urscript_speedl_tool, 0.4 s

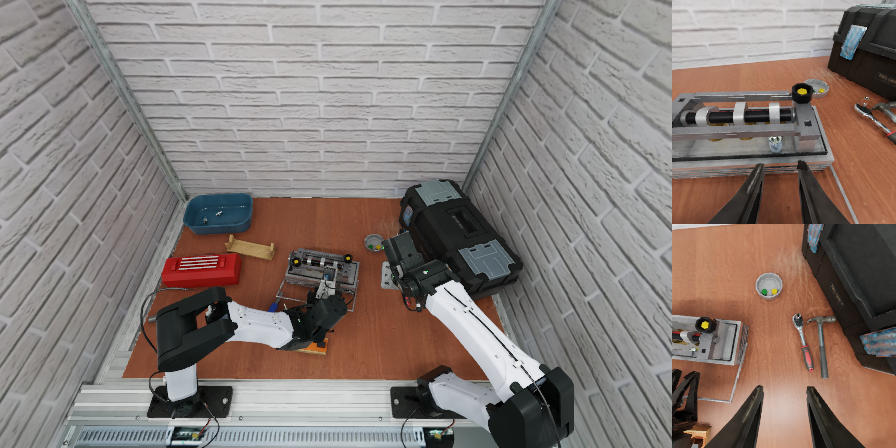R 169 698 401, 5 82 57, 100 0 -10, 41. L -7 794 415, 23 40 89, 97 1 -25, 27. Camera 886, 0 77 64, 100 -1 0

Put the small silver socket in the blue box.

speedl(in_tool([0.000, 0.000, 0.000, 0.00, 0.00, 0.00]), a=5) # right
rq_move(134) # right
speedl(in_tool([-0.008, 0.001, 0.002, 0.01, -0.02, 0.02]), a=5) # left
rq_move(180) # left
